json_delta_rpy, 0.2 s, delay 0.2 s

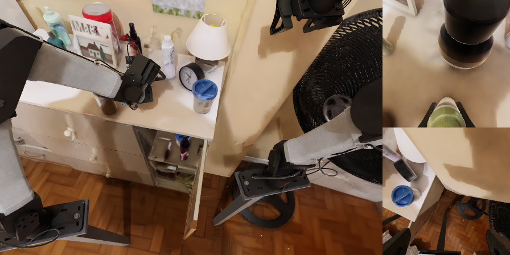R 275 -350 659, 44 1 -90, 2 -100 0, 92. L 379 59 383, 70 4 -72, 4 -100 -2, 25. Camera -122 -2 899, 53 -17 -83, -20 -98 7

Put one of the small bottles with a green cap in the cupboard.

{"left": {"position": {"x": -34.3, "y": 6.6, "z": 25.1}, "rotation": {"roll": -0.3, "pitch": -0.9, "yaw": -1.4}, "grip": 0.00}}
